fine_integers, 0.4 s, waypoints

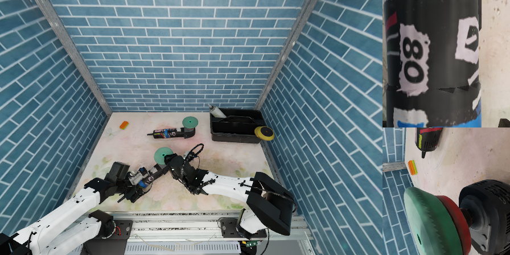R 271 46 133, 64 57 -51, -38 -34 -86, 63. L 178 204 34, 28 -33 -90, -74 -67 2, 87. Camera -55 -56 798, 64 -2 -77, -1 -100 1
27071,4561,13291,-19578,8824,-5025,6312,17837,20370,3411,26427,-11648,5846,8688

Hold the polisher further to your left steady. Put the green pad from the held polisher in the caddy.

27326,4662,13656,-19537,8759,-5165,6230,18382,20550,3606,26630,-11544,6182,8580
